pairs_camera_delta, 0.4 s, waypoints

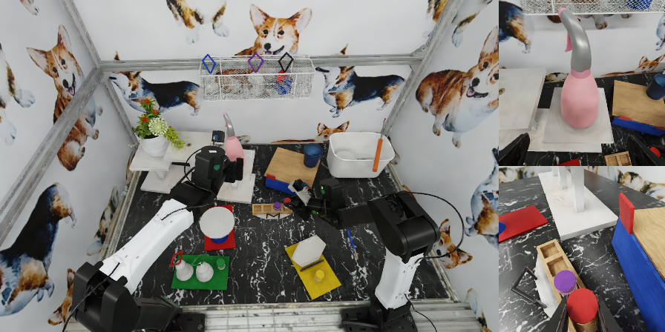R 147 137 966, -78 -4 63, 49 -65 58, 25. L -77 -24 786, 14 -44 89, 99 11 -11, 90. Camera 884, -1 -65 -76

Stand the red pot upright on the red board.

R: position x=+0 y=-6 z=-8 rotation rx=+1.3 ry=-0.7 rz=-0.1 grip=-25 | L: position x=+0 y=+0 z=+0 rotation rx=-0.1 ry=+0.0 rz=+0.0 grip=+1
